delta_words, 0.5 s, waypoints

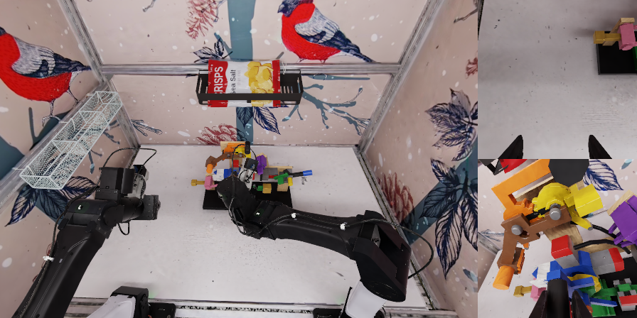R -25 575 474, -13 31 94, 90 44 -2, 21. L -287 587 379, 2 80 60, 100 0 -3, 57. Camera 802, -1 72 70, 100 2 0

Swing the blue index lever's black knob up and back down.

R left 13 down 5 near 3 cw 1 tipright 8 close 1 L right 0 tipaway 0 open 1
